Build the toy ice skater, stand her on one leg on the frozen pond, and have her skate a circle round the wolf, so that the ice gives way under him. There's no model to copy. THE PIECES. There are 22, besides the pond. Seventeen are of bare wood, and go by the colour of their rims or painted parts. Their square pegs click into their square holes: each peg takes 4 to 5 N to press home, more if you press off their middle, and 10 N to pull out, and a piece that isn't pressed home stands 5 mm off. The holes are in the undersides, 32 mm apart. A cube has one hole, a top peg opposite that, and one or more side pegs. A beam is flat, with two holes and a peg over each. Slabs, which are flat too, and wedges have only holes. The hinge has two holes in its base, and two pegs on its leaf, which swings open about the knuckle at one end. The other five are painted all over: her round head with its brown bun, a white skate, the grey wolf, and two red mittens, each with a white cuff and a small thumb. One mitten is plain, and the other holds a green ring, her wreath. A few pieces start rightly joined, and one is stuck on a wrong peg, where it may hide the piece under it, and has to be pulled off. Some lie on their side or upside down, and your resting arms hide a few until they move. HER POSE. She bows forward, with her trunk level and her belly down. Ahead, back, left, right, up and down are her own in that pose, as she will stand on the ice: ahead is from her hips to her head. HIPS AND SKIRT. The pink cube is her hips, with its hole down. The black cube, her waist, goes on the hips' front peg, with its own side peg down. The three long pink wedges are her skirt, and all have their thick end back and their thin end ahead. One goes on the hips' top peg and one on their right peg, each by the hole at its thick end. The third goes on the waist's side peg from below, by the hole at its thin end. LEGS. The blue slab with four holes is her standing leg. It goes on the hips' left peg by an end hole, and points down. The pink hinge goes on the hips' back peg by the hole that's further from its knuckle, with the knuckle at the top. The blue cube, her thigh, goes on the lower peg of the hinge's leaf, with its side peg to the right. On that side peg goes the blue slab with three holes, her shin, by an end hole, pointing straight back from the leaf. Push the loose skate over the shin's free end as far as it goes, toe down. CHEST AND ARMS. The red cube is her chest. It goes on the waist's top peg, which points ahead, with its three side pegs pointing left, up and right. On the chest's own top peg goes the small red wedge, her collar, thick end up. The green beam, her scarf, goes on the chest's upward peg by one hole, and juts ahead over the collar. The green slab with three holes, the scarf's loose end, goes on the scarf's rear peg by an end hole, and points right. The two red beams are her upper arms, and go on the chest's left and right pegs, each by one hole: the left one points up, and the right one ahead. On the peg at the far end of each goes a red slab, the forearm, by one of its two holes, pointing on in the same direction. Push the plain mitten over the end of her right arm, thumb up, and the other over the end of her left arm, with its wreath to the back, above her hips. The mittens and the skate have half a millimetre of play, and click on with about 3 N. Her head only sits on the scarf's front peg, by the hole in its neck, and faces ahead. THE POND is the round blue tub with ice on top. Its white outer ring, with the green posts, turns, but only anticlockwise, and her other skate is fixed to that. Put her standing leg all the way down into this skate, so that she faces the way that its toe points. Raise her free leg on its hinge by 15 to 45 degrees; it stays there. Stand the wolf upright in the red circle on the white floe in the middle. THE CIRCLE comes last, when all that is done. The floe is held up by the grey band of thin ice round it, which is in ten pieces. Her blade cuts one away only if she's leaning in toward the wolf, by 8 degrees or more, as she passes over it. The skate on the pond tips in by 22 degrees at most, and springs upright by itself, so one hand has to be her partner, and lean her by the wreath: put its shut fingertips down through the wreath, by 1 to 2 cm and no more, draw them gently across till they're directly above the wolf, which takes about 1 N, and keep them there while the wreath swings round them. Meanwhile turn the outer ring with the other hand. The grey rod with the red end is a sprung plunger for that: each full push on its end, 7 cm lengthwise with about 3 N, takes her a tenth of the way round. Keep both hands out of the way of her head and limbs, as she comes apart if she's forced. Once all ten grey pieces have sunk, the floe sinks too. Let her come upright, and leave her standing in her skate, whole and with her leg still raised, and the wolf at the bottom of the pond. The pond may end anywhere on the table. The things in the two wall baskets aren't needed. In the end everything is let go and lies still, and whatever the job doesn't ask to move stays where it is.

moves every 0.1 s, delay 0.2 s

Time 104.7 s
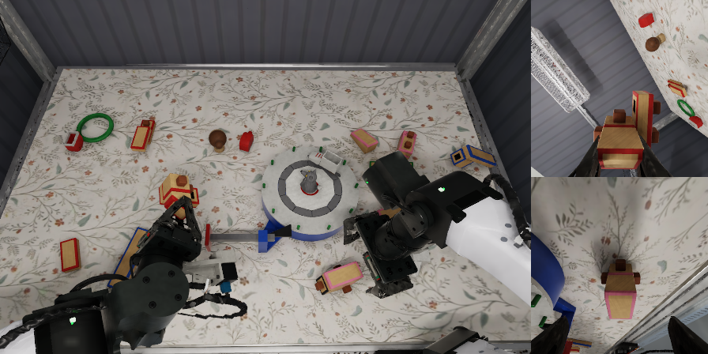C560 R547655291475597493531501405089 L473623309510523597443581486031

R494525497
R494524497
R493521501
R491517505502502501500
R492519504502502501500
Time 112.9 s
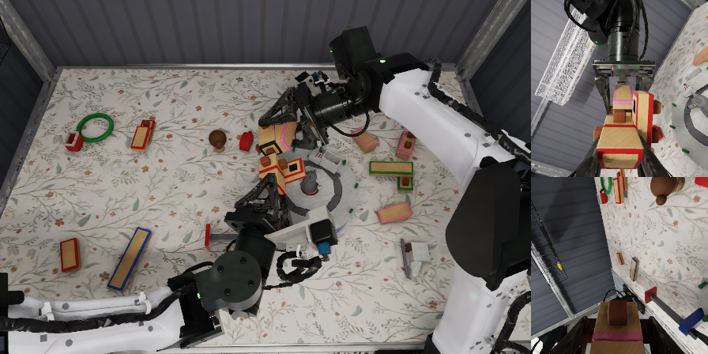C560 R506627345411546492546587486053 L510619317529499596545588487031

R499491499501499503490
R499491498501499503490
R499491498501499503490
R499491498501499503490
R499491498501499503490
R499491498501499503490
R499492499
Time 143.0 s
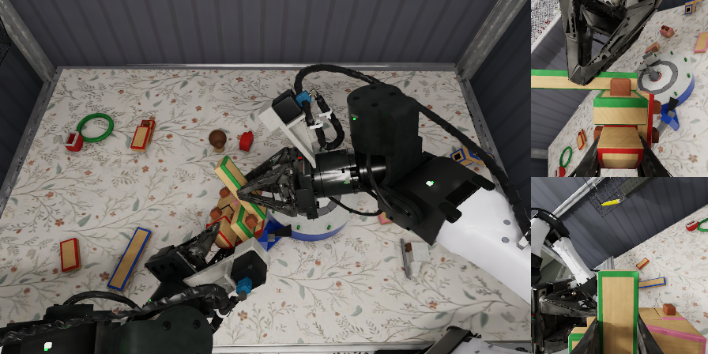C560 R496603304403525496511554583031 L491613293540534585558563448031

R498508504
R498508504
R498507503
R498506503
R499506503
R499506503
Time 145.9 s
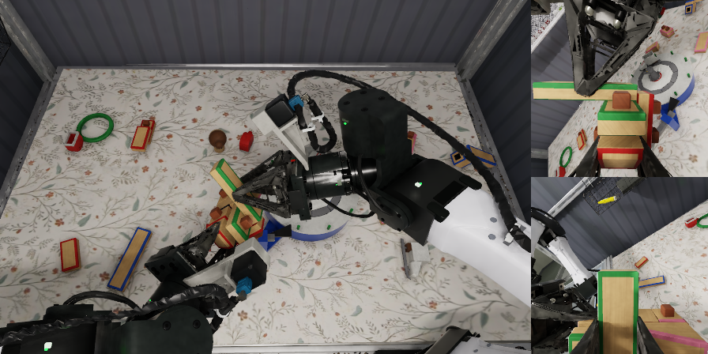C560 R495606305404526496512556582031 L491613293540534585558563448031

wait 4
R498503498499500500490 L503496500500501497490
R496508497498500499490 L506491500501501494490
R496512495497499498490 L511483498501502489490
R496516492495498496490 L515475497501503484490
R496521490493497495490 L520466496501504479490
R496525488491496493490 L524458495501505474490
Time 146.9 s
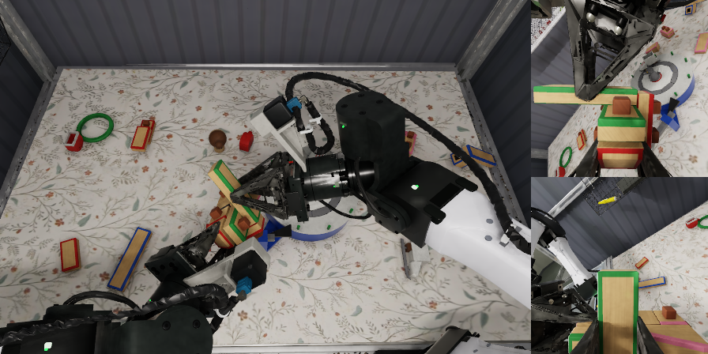C560 R494606304403526496511556582031 L492612293540534585558563448031

R496525489492497493490 L522459496501505475490
R496526489492497493490 L522459496501505475490
R495526489492497493490 L522459496501505475490
R494527489492497493490 L522459496501505475490
R494527488492497493490 L522459496501505475490
R494527488492497493490 L522459496501505475490
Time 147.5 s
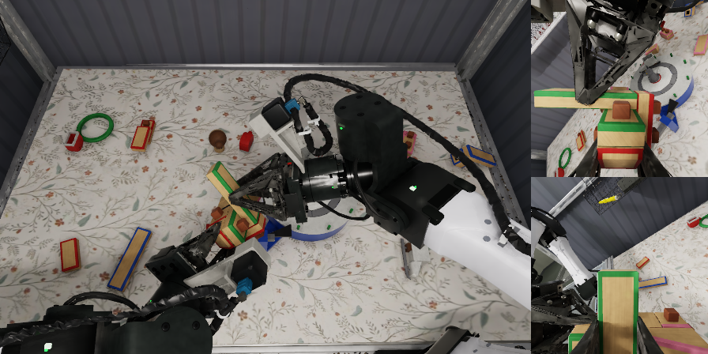C560 R494606304403525496511556582031 L492612293540533585558562448031

R495522491494498495490 L518468497500504480490
R496518493496498495490 L514475498500503484490
R497514495497499496490 L511480499500502487490
R497512496498499496490 L510484499500502489490
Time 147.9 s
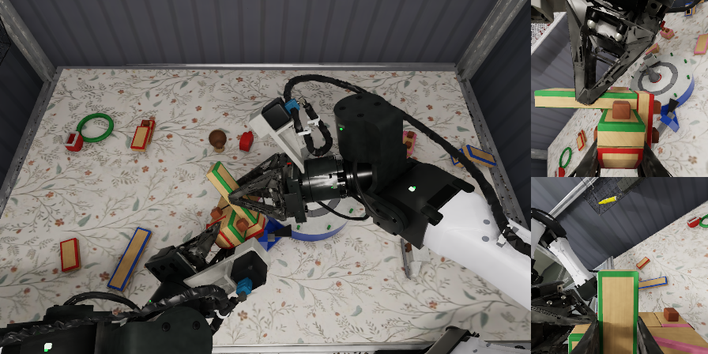C560 R493606304403525496511557582031 L492612293540534585558563448031

R497511496498499496490 L509484499500502490490
R498510497498500497490 L507488500500501492490
R498508498499500497490 L506490500500501493490
R498506498 L504493500500501495490
R499505499500501498490 L502495500500500497490
R499503500 L501498501500500498490
R499502501501501499490 L499500501500500500490
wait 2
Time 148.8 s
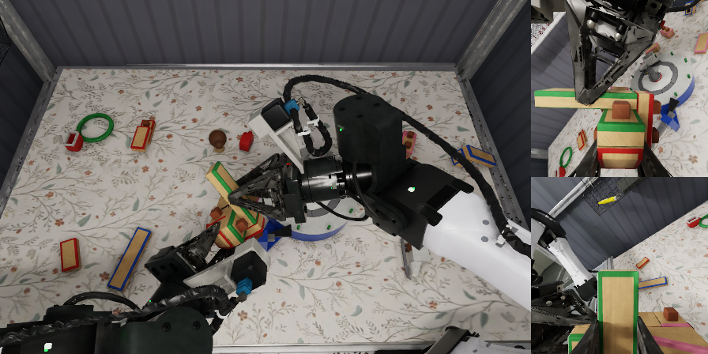C560 R493607304403525496512556582031 L491612293540534585558563448031

hold
hold
hold
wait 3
R501495499502499501490 L498504500500500502490
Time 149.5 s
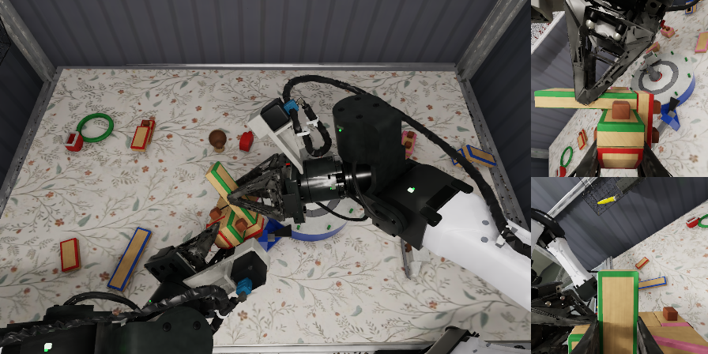C560 R493607304403525497512556582031 L491613293540534585557563448031

R501489498503498503490 L495510500499499505490
R501490498503499503490 L495509500499499504517
R501490498503499503490 L495509501499499504517
R501490499503499503490 L495509500500499505516
R502489498502498503490 L495509500500499505500
R502489498502498503490 L495509500500499505500
R502489498502498503490 L495509501500499505500
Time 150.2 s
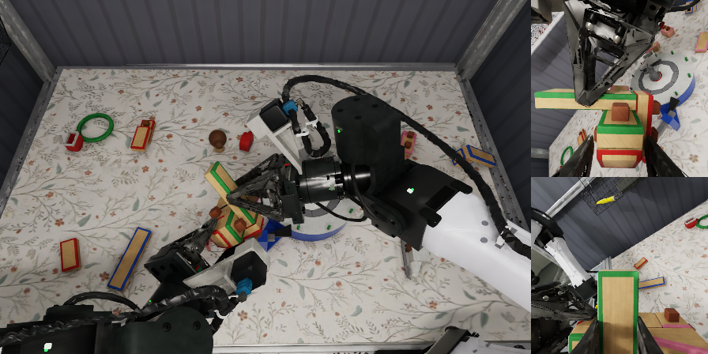C560 R493607304403526498513555583031 L491613293540534585557563448047

R502489498502498503490 L492508492498499505500
R502489498501498503490 L490508483497498505500
R502489498501498503490 L486504476497498505500
R502489497501498503490 L482498475498496504500
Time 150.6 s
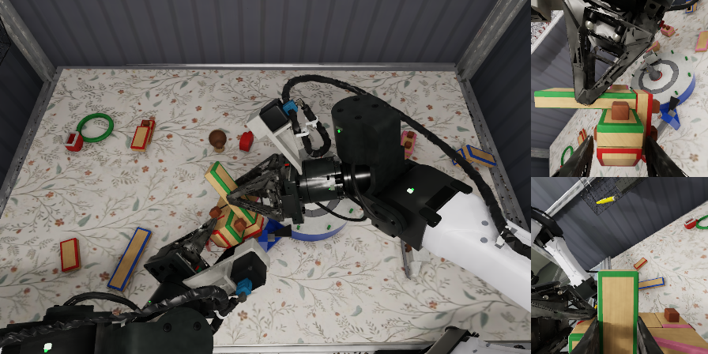C560 R493607304403526498513554583031 L491614291540535585556564447047

R502490502498499502490 L478496479499495504521
R502492507494501501490 L473497483500494505521
R502495515488503499490 L465506501499489508511
R501495520482504497490 L459513517498485510500
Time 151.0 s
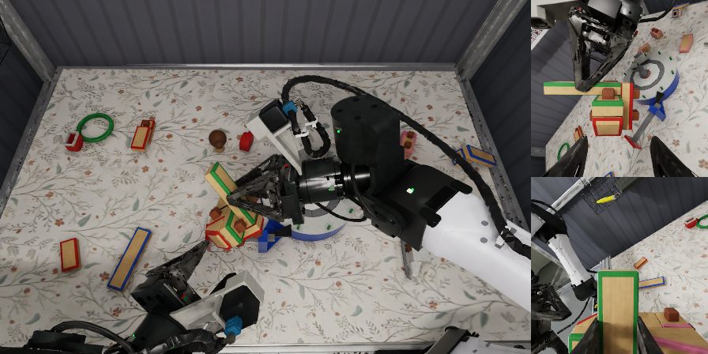C560 R493608304404527497513555582031 L489610282542536583557561444068

R503491523481505497490 L456521528496482511500
R504489522481505498490 L455524530494482511500
R505490517482505499490 L459529526492485511500
R506492515481504499490 L460536521489487512500
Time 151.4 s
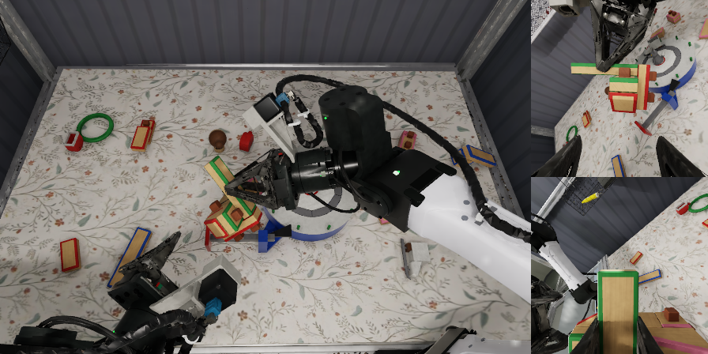C560 R492611311405532498522567571031 L479611288527540588564561453068

R506492515480504499490 L461539518487488512500
R506491515481504499490 L463538514486489511500
R506490515481504500490 L462538511485489510500
R506491514480504500490 L461539508484490509500
